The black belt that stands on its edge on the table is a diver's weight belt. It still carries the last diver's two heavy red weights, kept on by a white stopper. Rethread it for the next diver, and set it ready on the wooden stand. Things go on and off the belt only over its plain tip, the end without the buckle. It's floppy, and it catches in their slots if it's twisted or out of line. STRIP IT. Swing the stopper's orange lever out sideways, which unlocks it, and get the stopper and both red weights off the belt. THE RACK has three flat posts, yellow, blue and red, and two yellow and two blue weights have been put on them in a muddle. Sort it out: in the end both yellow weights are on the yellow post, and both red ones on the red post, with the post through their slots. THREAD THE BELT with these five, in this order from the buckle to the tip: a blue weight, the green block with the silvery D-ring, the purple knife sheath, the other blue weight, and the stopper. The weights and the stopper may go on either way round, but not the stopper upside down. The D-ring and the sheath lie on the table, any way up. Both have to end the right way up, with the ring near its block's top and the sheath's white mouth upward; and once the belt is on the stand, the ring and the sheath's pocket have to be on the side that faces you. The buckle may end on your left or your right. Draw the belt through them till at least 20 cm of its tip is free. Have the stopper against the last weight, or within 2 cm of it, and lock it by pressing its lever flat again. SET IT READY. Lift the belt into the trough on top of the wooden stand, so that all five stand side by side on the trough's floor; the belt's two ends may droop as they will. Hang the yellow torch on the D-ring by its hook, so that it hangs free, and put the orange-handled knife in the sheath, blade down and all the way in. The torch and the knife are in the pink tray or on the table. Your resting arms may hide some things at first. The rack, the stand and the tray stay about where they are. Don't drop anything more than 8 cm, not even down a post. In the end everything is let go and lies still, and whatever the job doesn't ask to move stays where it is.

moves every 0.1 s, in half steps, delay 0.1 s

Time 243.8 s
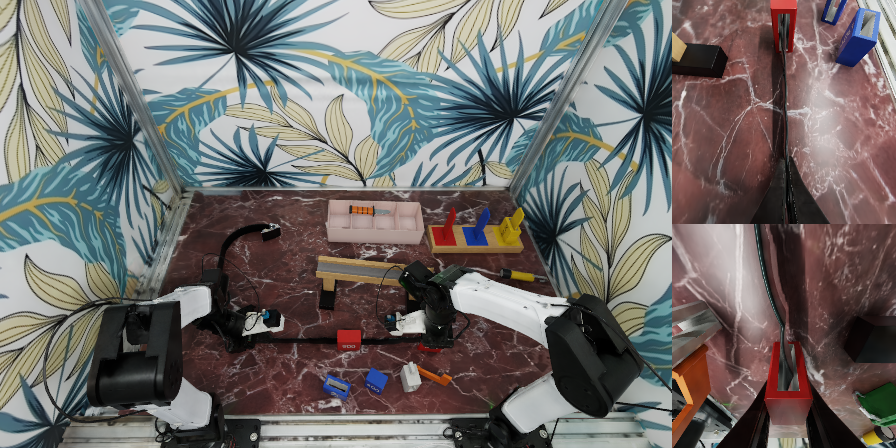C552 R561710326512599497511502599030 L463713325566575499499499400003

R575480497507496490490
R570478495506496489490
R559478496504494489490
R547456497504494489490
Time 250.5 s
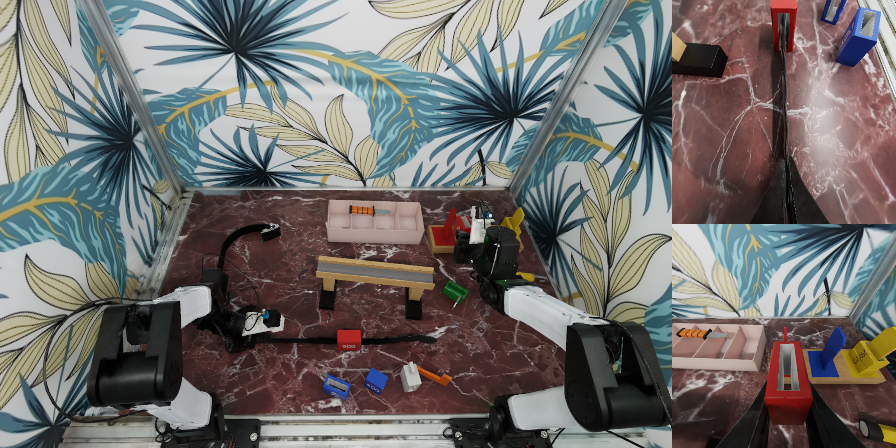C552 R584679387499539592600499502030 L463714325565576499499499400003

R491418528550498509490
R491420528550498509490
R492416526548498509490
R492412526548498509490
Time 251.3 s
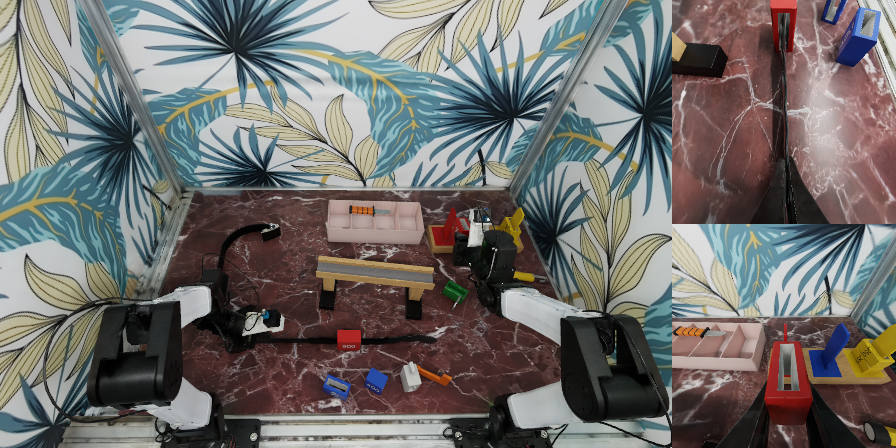C552 R584681387499537593600500502030 L463714325565576499499499400003

R492410526545498508490
R493412523544498507490
R492414521542498506490
R494416520539498505490
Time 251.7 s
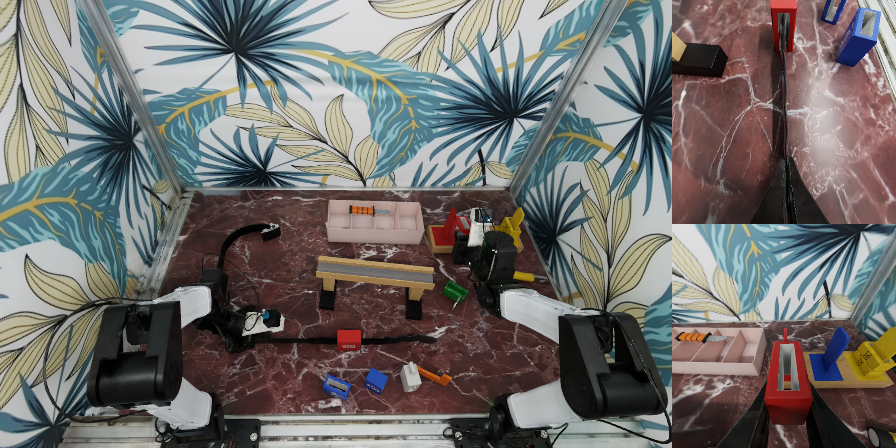C552 R584679388498533594600502501030 L463714325565576499499499400003

R495422519534500503490
R498432516531500502490
R499440513527500501490
R500448511522500501490
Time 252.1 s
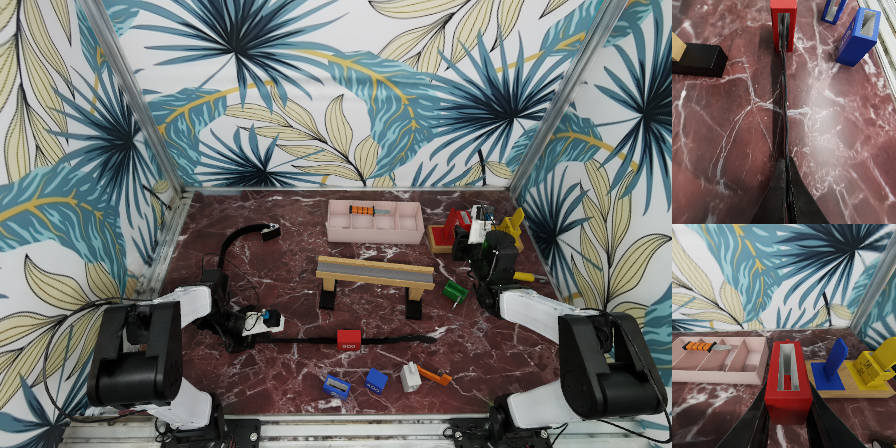C552 R583675389497526597600502502030 L463714325565576499499499400003

R501458508518500501490
R501468506513500501490
R502476504509500500490
R501486502
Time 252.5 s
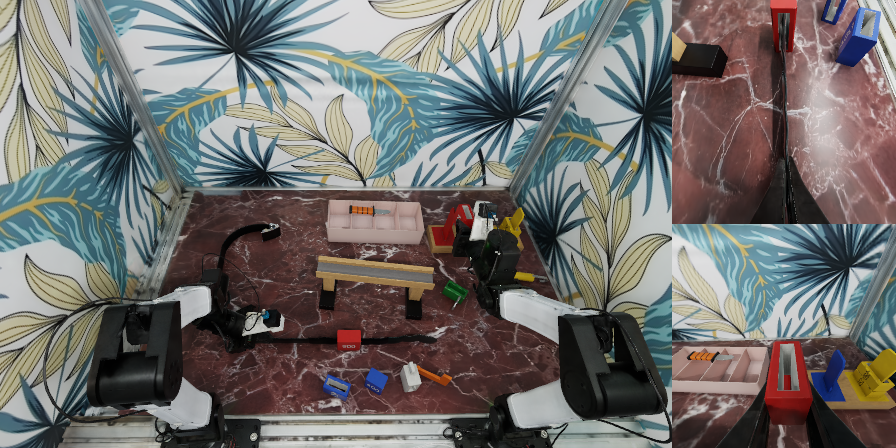C552 R583671390497520598600503502030 L463714325565576499499499400003

R501492502
R500496500
R500496500
R498496501
hold
hold
R501496502
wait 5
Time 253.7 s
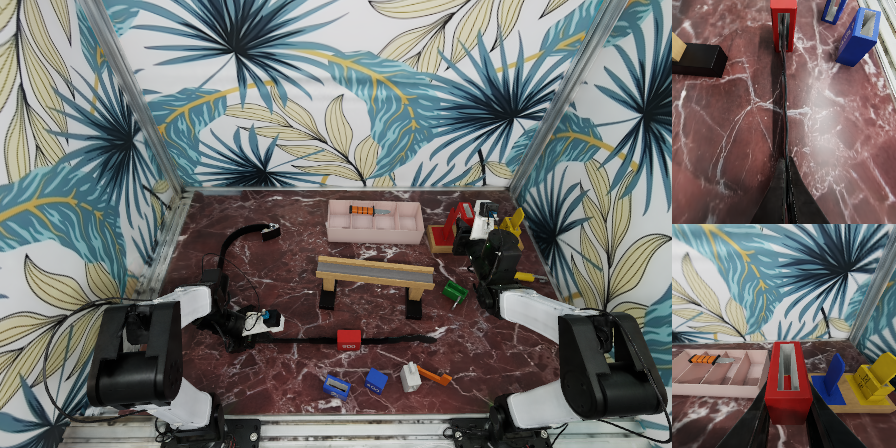C552 R583670391497518598600503502030 L463714325565576499499499400003

hold
hold
R500504520500500500490
R501504541502502499490
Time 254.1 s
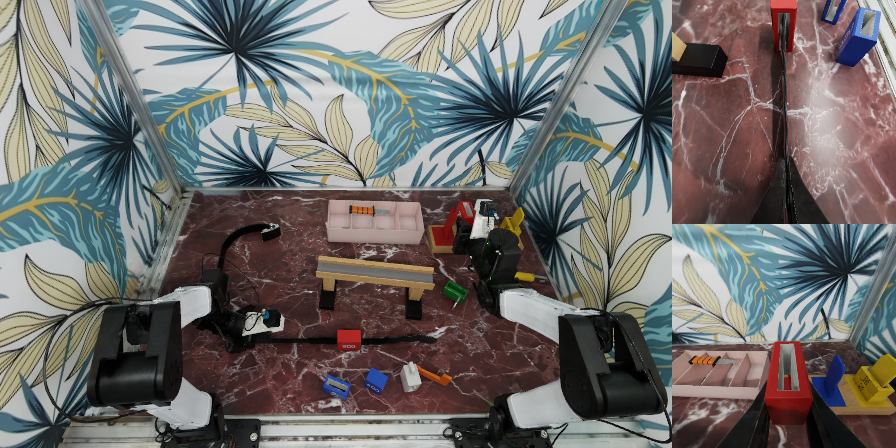C552 R583669391497518598600503502030 L463714325565576499499499400003

R501506556
R501512556
R502510545504502498490
R505504535
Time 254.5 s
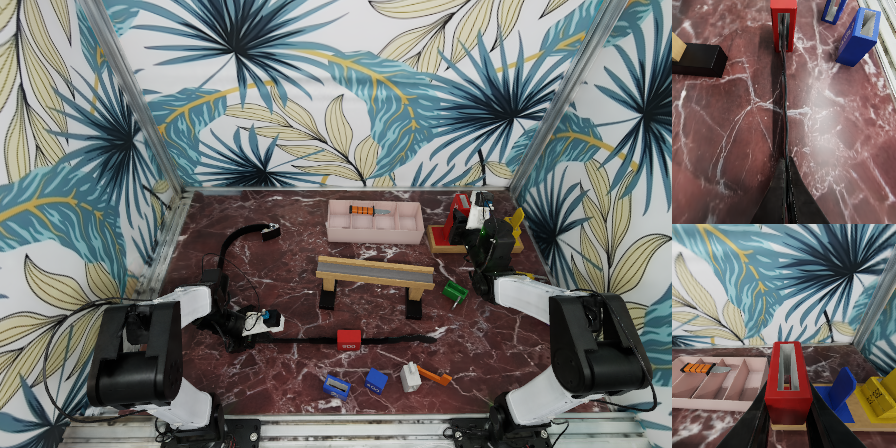C552 R582670399497519598600503502030 L463714325565576499499499400003

R505500531505502498490
R505498526505502498490
R507498525505502498490
R506500524505502498490
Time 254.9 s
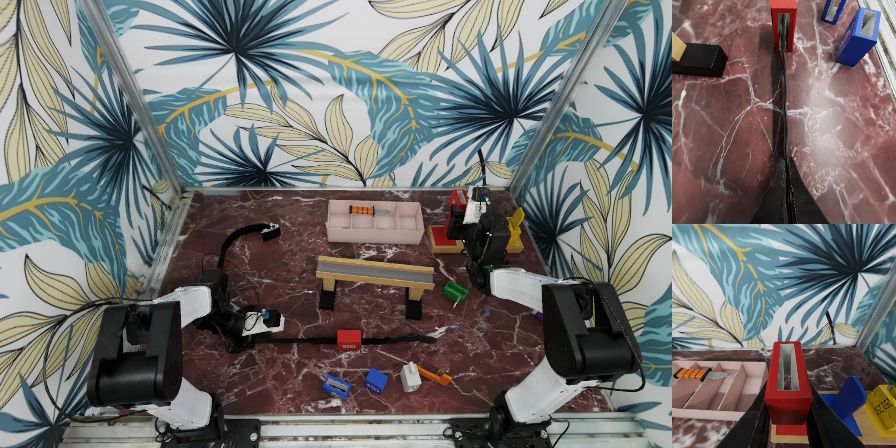C552 R582670403497518598600503502030 L463714325565576499499499400003

R508504523505502498490
R508504523
R508504518
R507502512
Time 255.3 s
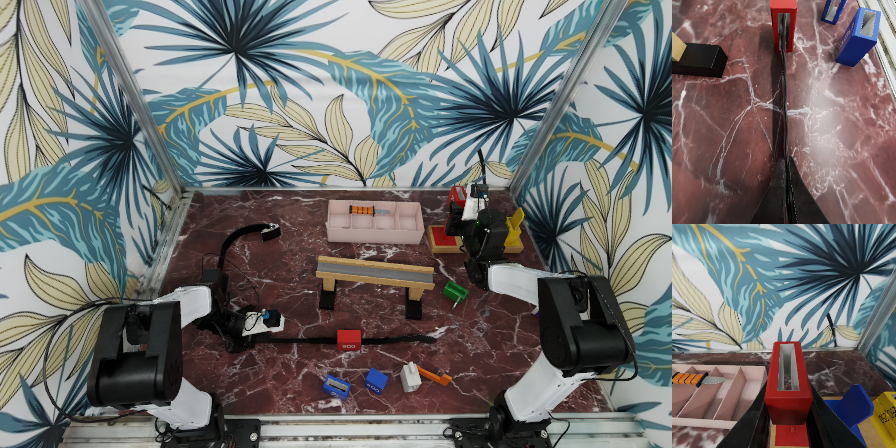C552 R582671406497518598600502502030 L463714325565576499499499400003

R508500508
R507500506
R507502506
R507502506
R506502504
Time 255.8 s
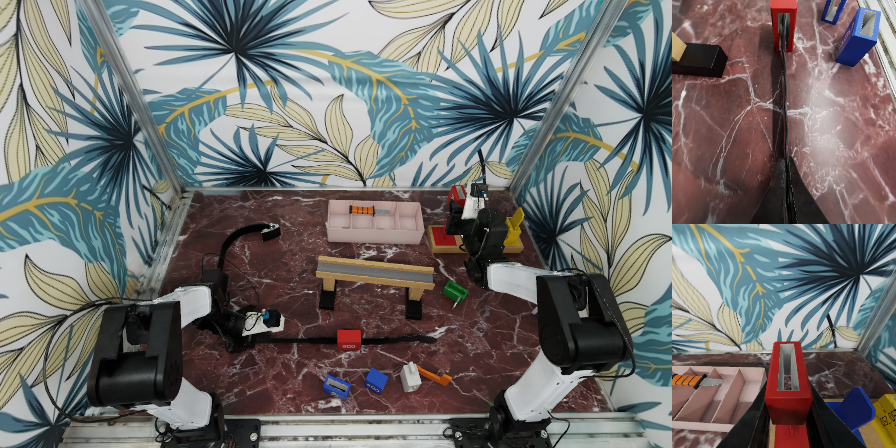C552 R582671407498517599600502502030 L463714325565576499499499400003

R503500503
hold
hold
hold
